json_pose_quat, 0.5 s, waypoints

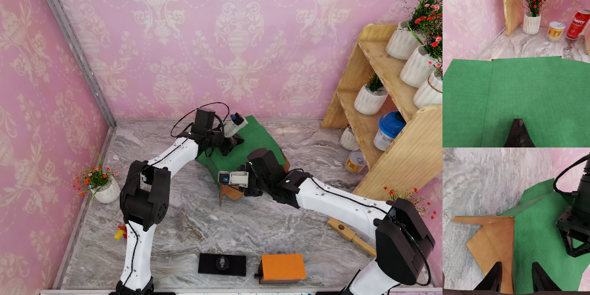R 348 10 161, 58 46 -67, 77 -7 63, 34. L 501 -2 157, 34 -82 -47, -92 -39 1, 0. Camera -117 69 891, 62 0 -78, 0 -100 0
{"right": {"position": [0.348, 0.010, 0.161], "rotation": [0.069, 0.612, 0.679, 0.401], "gripper": 0.034}, "left": {"position": [0.501, -0.002, 0.157], "rotation": [0.288, 0.714, -0.472, 0.430], "gripper": 0.000}}

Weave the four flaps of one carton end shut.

{"right": {"rotation": [0.070, 0.611, 0.679, 0.401], "gripper": 0.000}, "left": {"position": [0.495, 0.005, 0.129], "rotation": [0.284, 0.743, -0.462, 0.393]}}
